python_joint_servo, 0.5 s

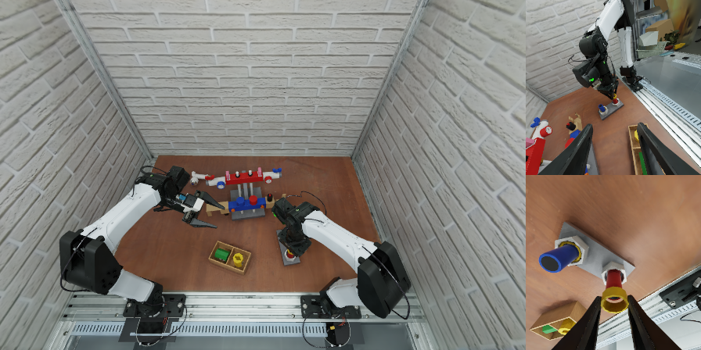R joints 37 78 55 -68 0 83, 171 -178 94, -1 1 -100, -72 -70 0, 33. L joints -16 87 74 -76 76 104, 203 76 275, -26 -94 -24, -91 32 -27, 56. Camera -140 -73 889, 64 1 -77, 1 -100 0
right.servo_j([0.654, 1.353, 0.961, -1.180, 0.003, 1.443])
right.gripper.move(0.033)
left.servo_j([-0.282, 1.515, 1.297, -1.319, 1.324, 1.810])
left.gripper.move(0.056)

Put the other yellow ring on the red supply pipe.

right.servo_j([0.657, 1.372, 0.934, -1.140, 0.014, 1.443])
right.gripper.move(0.000)
left.gripper.move(0.057)
